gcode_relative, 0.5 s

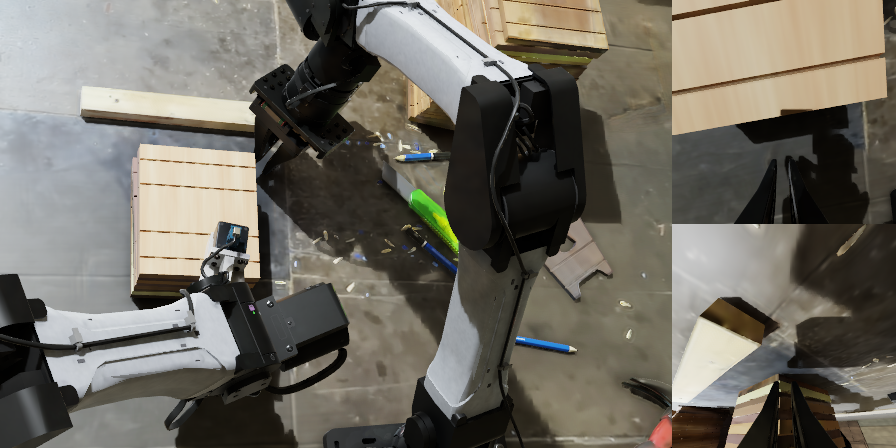R 325 -96 33, -24 25 -94, -76 -65 2, 14. L 122 -4 38, 31 -9 -95, -23 -97 1, 14. Camera -122 200 972, 35 -34 -87, -13 -94 31

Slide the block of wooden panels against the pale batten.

T1 G91 G1 X0.6 Y0.4 Z1.0 A0.0 B0.0 C0.0 S12.9
T2 G91 G1 X0.7 Y-1.5 Z-0.5 A0.2 B-0.3 C0.4 S13.0
